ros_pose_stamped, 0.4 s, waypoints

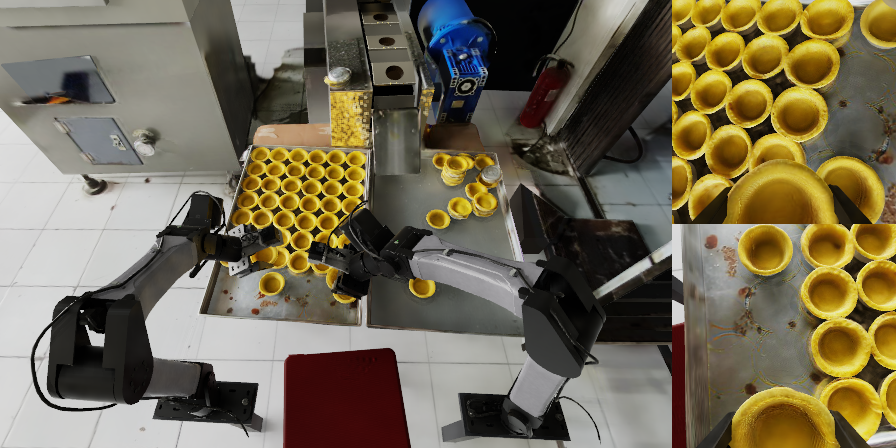R 253 51 85, 13 52 -84, 98 -17 5, 60. L 308 226 88, 34 -57 -74, -94 -26 -23, 60. Camera -101 30 814, 57 4 -82, 5 -100 -1
right_pose: {position: {x: 0.2528, y: 0.0508, z: 0.0852}, orientation: {x: -0.731, y: -0.623, z: -0.229, w: 0.160}}
right_gripper: {position: 0.0599}
left_pose: {position: {x: 0.3082, y: 0.2256, z: 0.0876}, orientation: {x: 0.718, y: -0.597, z: 0.337, w: 0.118}}
left_gripper: {position: 0.0599}

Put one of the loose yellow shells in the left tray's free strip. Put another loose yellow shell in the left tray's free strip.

right_pose: {position: {x: 0.2569, y: 0.1006, z: 0.0644}, orientation: {x: -0.772, y: -0.574, z: -0.227, w: 0.150}}
right_gripper: {position: 0.0586}
left_pose: {position: {x: 0.2745, y: 0.2782, z: 0.0573}, orientation: {x: 0.719, y: -0.608, z: 0.303, w: 0.148}}
left_gripper: {position: 0.0588}
